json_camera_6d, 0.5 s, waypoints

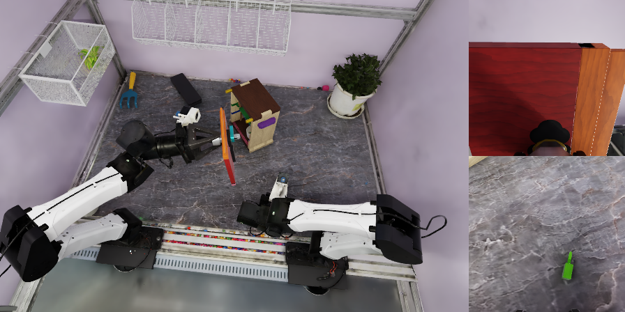R 142 137 847, 20 -27 94, 96 23 -14, 25. L -48 -42 644, 99 -13 -5, -11 -49 -86, 28. Camera 888, 2 -50 -87
{"right": {"position": [0.142, 0.137, 0.847], "rotation": [0.180, -0.936, -0.304, 0.963, 0.231, -0.141], "gripper": 0.025}, "left": {"position": [-0.048, -0.042, 0.644], "rotation": [-0.087, -0.860, 0.503, -0.114, -0.493, -0.862], "gripper": 0.028}}

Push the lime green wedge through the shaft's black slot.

{"right": {"position": [0.149, 0.150, 0.865], "rotation": [0.369, -0.909, -0.195, 0.895, 0.404, -0.189], "gripper": 0.025}, "left": {"position": [-0.048, -0.042, 0.644], "rotation": [-0.087, -0.861, 0.502, -0.115, -0.492, -0.863], "gripper": 0.000}}
